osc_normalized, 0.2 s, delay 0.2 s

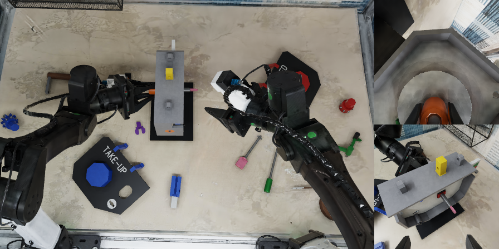R 329 -77 254, 44 73 -52, 86 -50 3, 57. L 399 86 131, 37 -88 -28, 65 3 76, 24. Camera 33 -11 1002, 30 0 -95, 3 -100 1

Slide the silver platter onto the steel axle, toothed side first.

[0.000, 0.000, 0.000, 0.000, 0.000, 0.000, -0.23, -0.002, 0.002, 0.001, 0.000, 0.000, 0.000, 1.00]
